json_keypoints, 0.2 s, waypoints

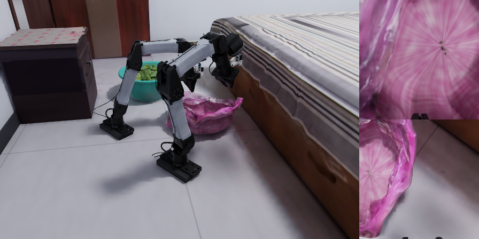R 272 -272 324, 48 1 -88, 0 -100 -1, 23. L 337 -5 201, 13 -15 -98, 7 -99 16, 4. Camera -697 -878 797, 63 59 -50, 68 -73 0
{"right": {"points": [214.1, -273.3, 429.5, 271.5, -250.2, 324.4, 271.6, -293.5, 323.9]}, "left": {"points": [322.0, 12.9, 318.5, 338.4, -16.2, 202.7, 336.6, 7.1, 199.0]}}

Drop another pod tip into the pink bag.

{"right": {"points": [213.8, -273.1, 429.6, 271.3, -249.8, 324.6, 271.4, -293.4, 324.0]}, "left": {"points": [344.7, -22.5, 289.4, 365.2, -50.4, 174.0, 363.7, -29.3, 170.7]}}
